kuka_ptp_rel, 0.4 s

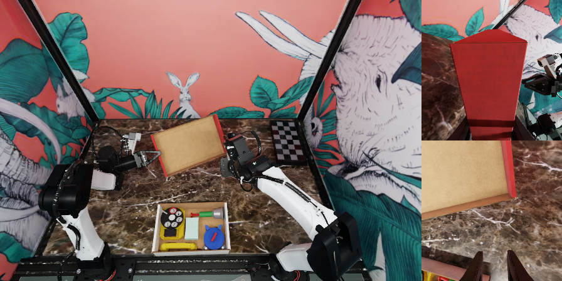R joints 32 77 65 -38 9 19, 325 -132 186, 61 19 -77, 21 -97 -7, 25. L joints 1 110 43 66 68 -47, 398 151 157, 39 -92 0, -62 -26 74, 43. Camera -126 -58 870, 64 -1 -77, -1 -100 0

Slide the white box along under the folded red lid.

R: PTP_REL {A1 6.83, A2 -2.52, A3 -0.15, A4 -9.25, A5 2.45, A6 9.66}
R: GRIP(25.6)
L: PTP_REL {A1 3.04, A2 -7.16, A3 -2.16, A4 -3.59, A5 0.06, A6 1.87}
L: GRIP(0.0)
